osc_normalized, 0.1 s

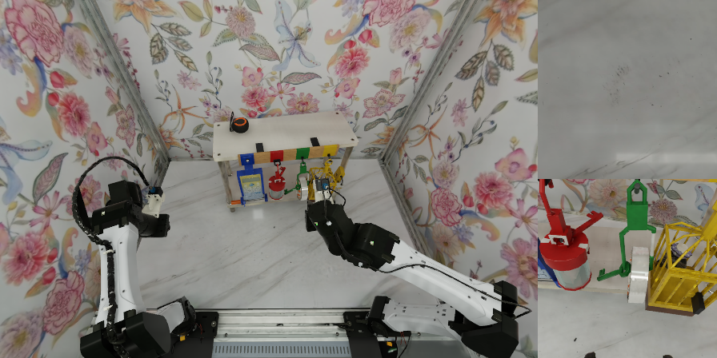R 272 -103 304, 89 12 -44, 15 -99 4, 34. L 235 374 222, 39 -1 -92, -1 -100 1, 30. Camera -110 31 878, 64 1 -77, 0 -100 -1

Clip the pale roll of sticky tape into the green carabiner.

[-0.017, -0.002, 0.004, 0.000, 0.000, 0.000, 0.25, 0.000, 0.000, 0.000, 0.000, 0.000, 0.000, 0.34]
